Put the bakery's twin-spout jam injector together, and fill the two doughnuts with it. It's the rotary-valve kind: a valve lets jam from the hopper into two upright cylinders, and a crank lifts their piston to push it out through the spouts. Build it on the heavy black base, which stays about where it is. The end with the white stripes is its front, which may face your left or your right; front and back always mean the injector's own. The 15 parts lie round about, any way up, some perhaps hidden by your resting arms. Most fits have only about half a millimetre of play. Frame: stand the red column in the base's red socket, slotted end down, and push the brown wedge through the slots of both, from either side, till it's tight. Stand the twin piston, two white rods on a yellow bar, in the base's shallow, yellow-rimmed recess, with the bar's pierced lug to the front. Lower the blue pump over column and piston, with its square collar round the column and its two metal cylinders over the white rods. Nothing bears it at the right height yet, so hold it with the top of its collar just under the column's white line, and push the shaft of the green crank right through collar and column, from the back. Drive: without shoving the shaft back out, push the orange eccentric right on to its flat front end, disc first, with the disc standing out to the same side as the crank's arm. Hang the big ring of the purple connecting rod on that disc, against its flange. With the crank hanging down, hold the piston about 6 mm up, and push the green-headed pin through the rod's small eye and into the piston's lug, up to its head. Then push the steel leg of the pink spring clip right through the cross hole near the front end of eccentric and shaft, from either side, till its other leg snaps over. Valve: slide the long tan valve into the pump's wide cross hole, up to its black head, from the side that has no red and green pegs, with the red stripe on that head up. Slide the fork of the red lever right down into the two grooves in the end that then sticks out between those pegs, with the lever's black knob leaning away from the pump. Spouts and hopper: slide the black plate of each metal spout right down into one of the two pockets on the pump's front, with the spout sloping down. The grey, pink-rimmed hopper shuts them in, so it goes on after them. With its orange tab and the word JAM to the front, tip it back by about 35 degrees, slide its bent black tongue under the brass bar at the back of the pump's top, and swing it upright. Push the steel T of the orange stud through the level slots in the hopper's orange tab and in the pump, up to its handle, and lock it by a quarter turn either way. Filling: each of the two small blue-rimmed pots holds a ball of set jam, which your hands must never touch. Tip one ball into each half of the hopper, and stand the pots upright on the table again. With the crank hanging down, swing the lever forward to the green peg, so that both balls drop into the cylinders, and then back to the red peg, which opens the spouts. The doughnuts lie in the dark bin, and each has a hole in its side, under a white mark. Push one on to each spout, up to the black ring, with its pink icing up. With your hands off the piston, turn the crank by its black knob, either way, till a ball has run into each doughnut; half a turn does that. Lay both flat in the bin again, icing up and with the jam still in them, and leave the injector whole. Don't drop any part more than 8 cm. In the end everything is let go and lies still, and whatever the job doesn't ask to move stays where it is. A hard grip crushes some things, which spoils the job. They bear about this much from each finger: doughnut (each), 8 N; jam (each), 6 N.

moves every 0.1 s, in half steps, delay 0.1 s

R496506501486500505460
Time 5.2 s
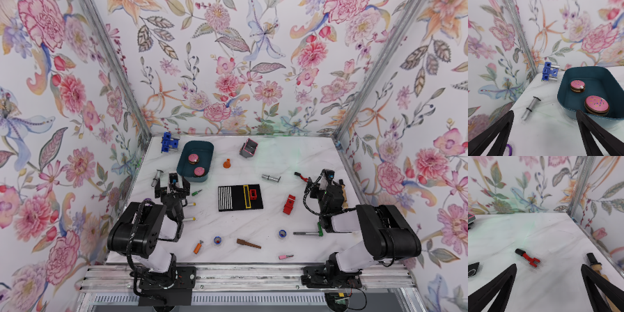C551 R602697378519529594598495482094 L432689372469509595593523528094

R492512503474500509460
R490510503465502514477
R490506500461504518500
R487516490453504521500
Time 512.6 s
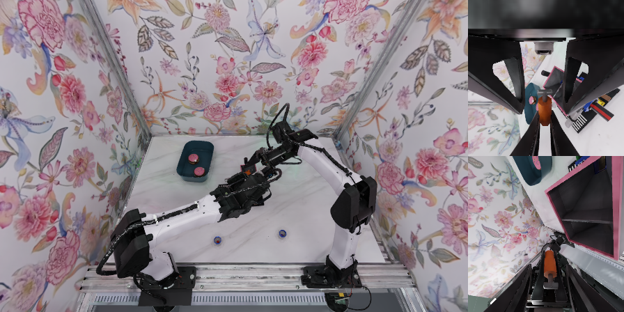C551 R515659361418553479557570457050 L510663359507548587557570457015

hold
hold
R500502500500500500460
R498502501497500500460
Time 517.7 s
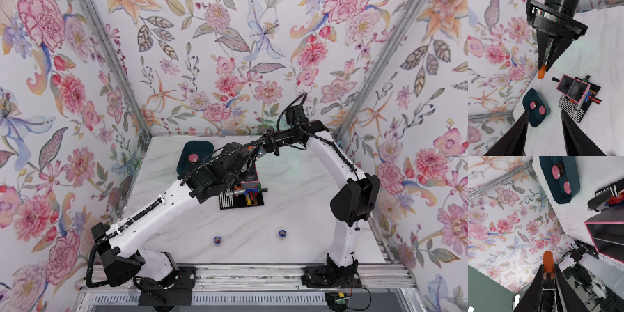C551 R519642384406535502529581449015 L504635362531557576553556437049

R514444547505512519490 L534468565489570498500
R505466526504506512490 L533474563494570495500
R498484511502502506490 L532480541497560492500
R496492508 L529482541497560487500
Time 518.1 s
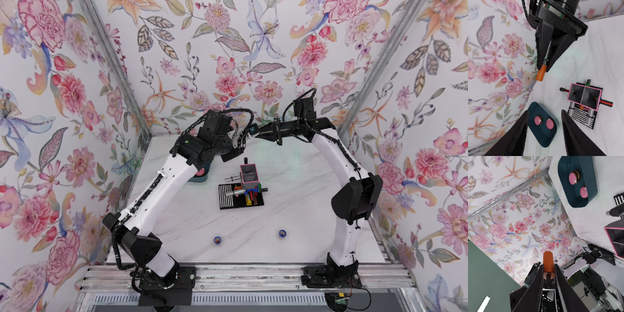C551 R521636390404528508520583448015 L504631377548560564538552424049

R498496507 L524484545499560483500
R498496507 L523484533501550484500
R499496506 L514494532500548480500
R500496503 L515496523497548477500
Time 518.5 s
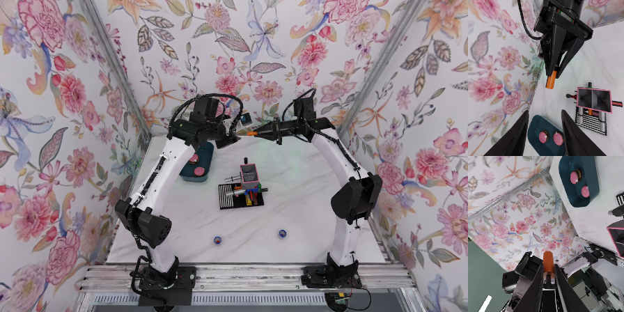C551 R521635390404527508519583448015 L504631386562558553527548417049

L516490518499544478500
L510494520498542474500
L510498510494542472500
L512496503495538474500
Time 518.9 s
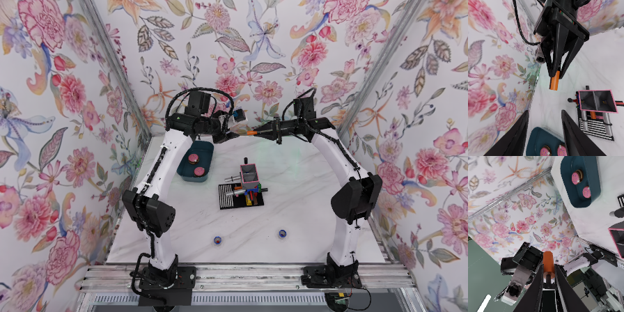C551 R521635391404527508519584449015 L503632390575552541518543412049

L507496502494538469500
L508496497493538468500
L508492494494536469500
L506496495492536466500
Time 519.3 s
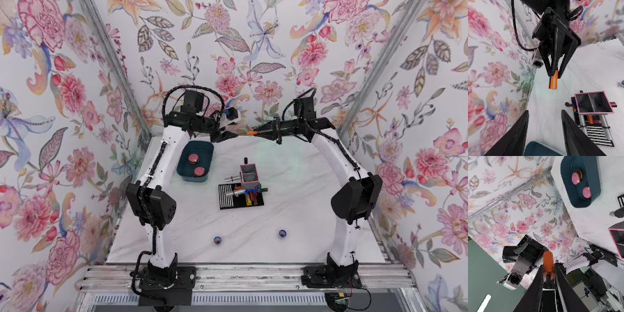C551 R521635391404527508519584449015 L502634392585545528512536407049

L506494491489538463500
L505490486487538460500
L502490483487536460500
L505486484491528469500
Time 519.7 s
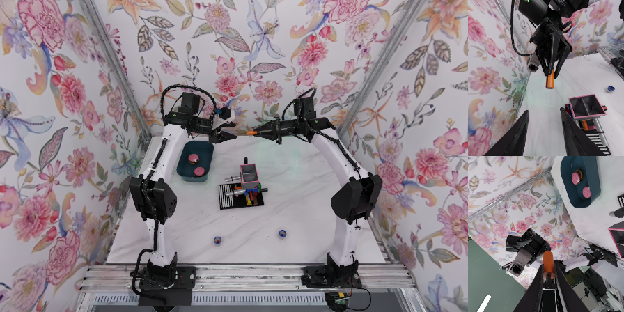C551 R521635391404527508519584449015 L502636392593534514505526404049

L506484485497520477500
L506490491501516484500
L502496496499512488500
L502496496500510490500
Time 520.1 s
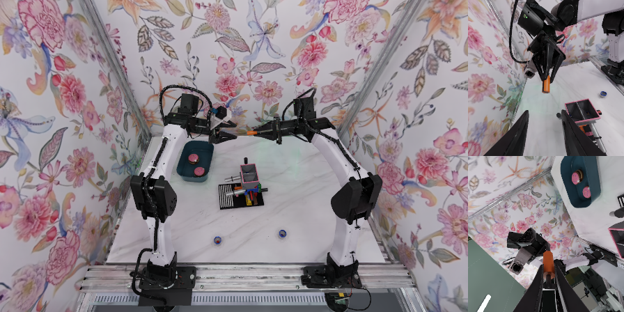C551 R521635391404527508519584449015 L503634390595529509502525403049

L502496499500508490500
L500496500500506493500
L498498501501504494500
hold
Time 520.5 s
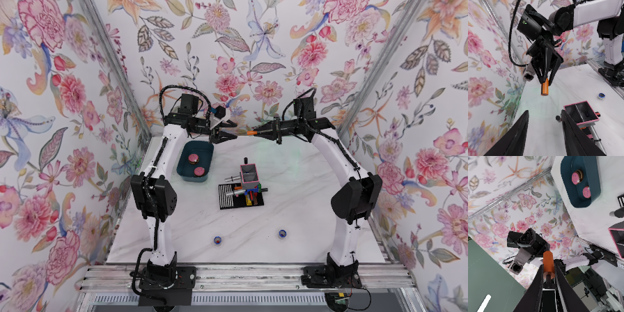C551 R521635391404527508519584449015 L503634390597525506499524403049

hold
hold
hold
hold
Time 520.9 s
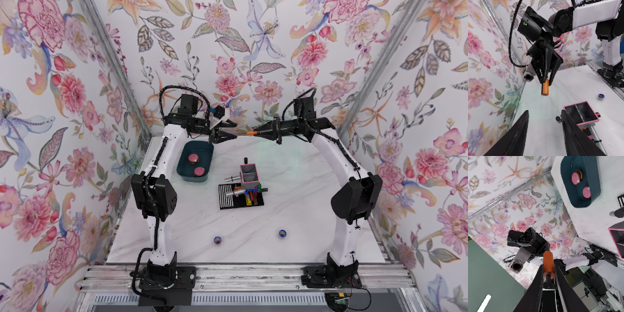C551 R521635391404527508519584449015 L503634390597524505499524403049

hold
L513504500
L526506501500502500500
L534508502
L543506500
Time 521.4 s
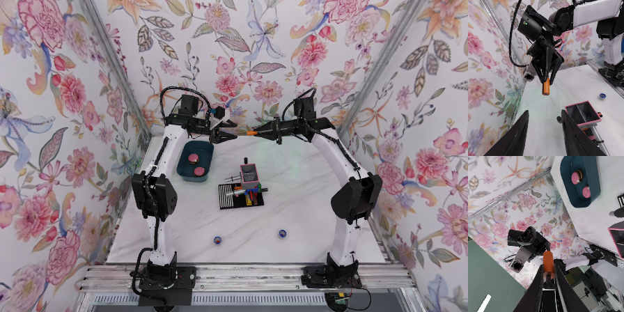C551 R521635390404527508519584449015 L505634390597523505499526403049

L547510502
L542510506498496504500
L529504508499494506500
L524504509498494504500
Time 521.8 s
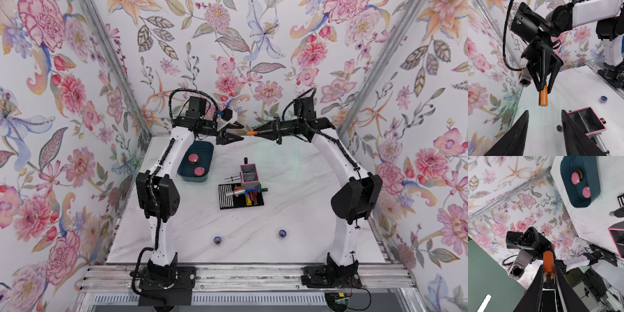C551 R521635390404527508519584449015 L511636390597523503496526403049

L522506509498494504500
L524506509498494504500
L524510509498496504500
L524512509495496504500
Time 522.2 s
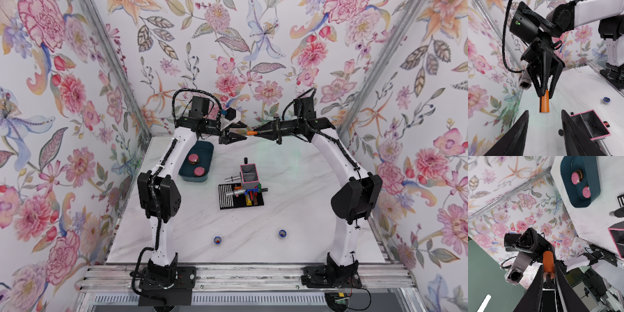C551 R521635391404527508519584449015 L514635390597524503497527404049

L523514510495496504500
L522512509497494502500
L516506508498494504500
L512504506498494504500
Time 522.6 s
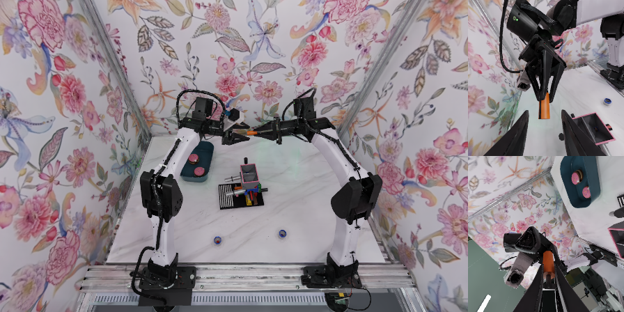C551 R521635391404527508519584449015 L516637391597524503497525403049

L506498505
L506498505
L505498504
L505498504
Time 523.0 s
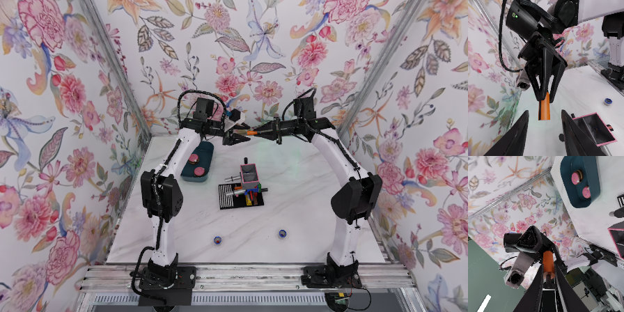C551 R521635391404527508519584449015 L516638391597525504497525403049

L507498502
L504496502
L503494500
L500494500
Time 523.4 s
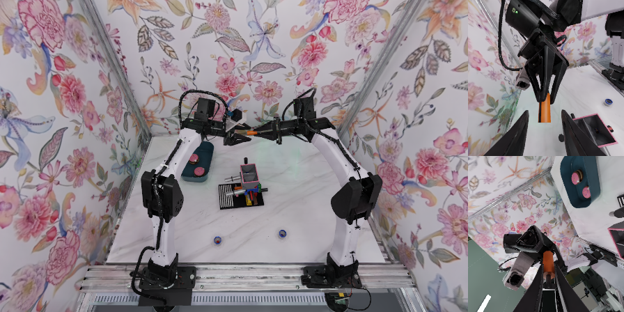C551 R521635391404527508519584449015 L517638391596526505498524403049

L498496501
hold
hold
hold
L497498500500500497460
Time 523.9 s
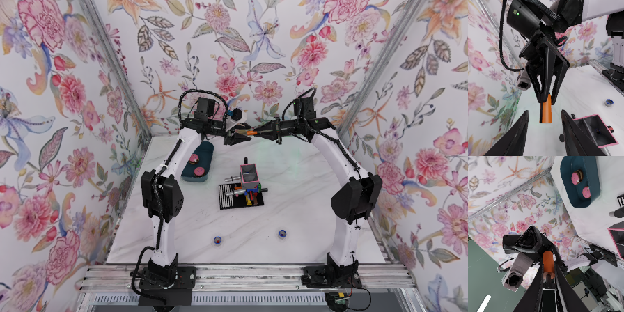C551 R521635391404527508519584449015 L517637391596526505499524403049

L496498501500500497460
L496500501500500497469
L497500500499500498485
L499500498499500498486
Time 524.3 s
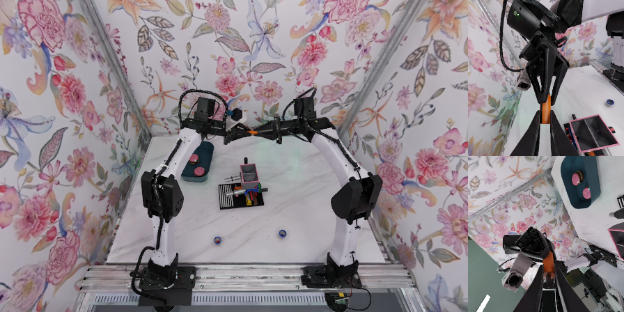C551 R521635391404527509519584450015 L517637391597525505499525403015

L498500497499500498486
hold
hold
L498498497
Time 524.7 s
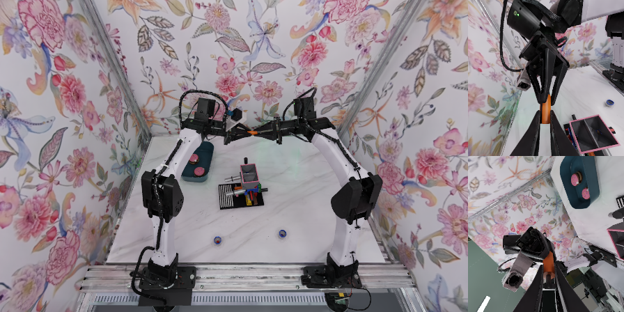C551 R521635391404528509519584449015 L517638391597524504498524403015

L498496497
L496496498
L496496498
L496496498
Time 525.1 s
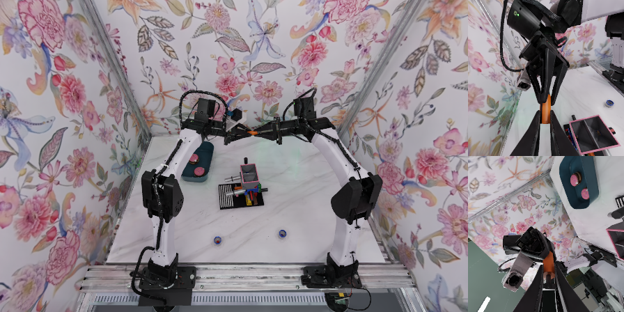C551 R521635391404528509520584449015 L517638391597524505498525403015

L498496497
L496496498
L497498500
L499498498
R500498500500500500514
R501500502500500500513
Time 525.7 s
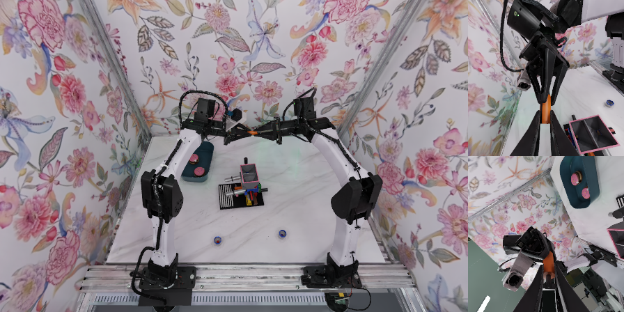C551 R521635391404527509519584449015 L517637391597525505499525403015

R510498500499500498511
R520498500
R534496499
R543500500
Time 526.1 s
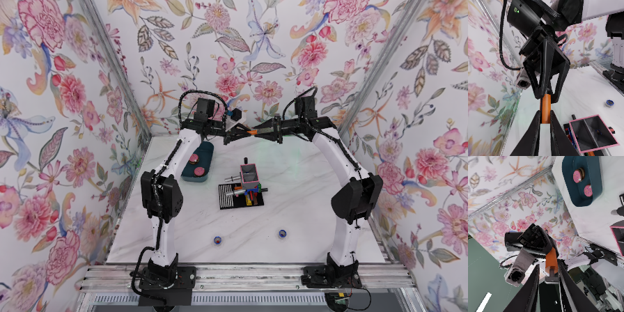C551 R522633390404526508519585450027 L517637391597525505499524403015

R539504498498502494500
R533506497
R528508497
R525510496
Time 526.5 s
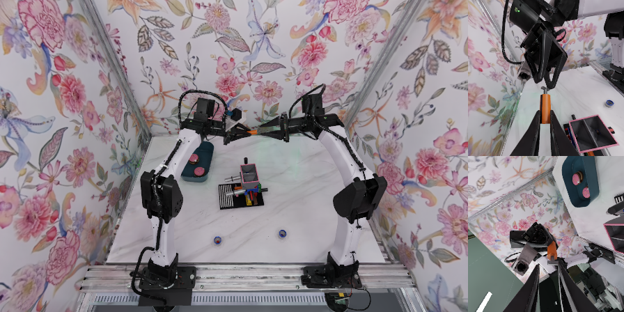C551 R528631390404526509519585451027 L517637391597525505499524403015

R523514497496502495500
R522516499495502496500
R522514499495502496500
R522512496495500496500
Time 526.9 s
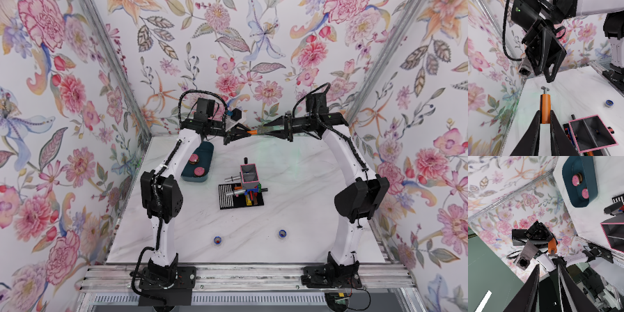C551 R531630390404526509518585451027 L517637391597525505499524403015

R516512495496500495500
R509510496496500495500
R504516499496500495500
R504518499494500495500
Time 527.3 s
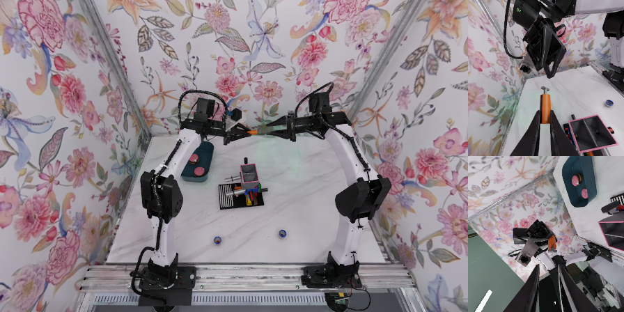C551 R533629389404526509518585451027 L517637391597525505499524403015

R504518502495502496500
R504518502495502496500
R502518503495502496500
R502516503
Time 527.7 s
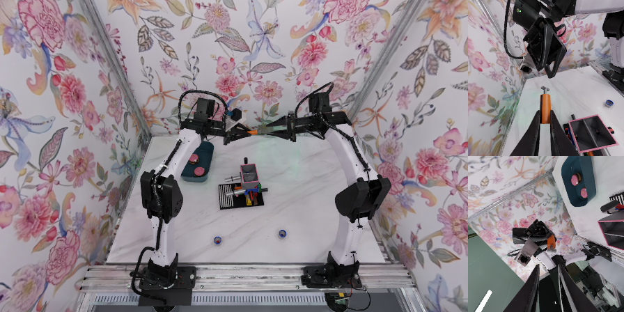C551 R533630389404526508519585451027 L517637391597525505499524403015

R504516505
R504514505
R504510505
R501508504
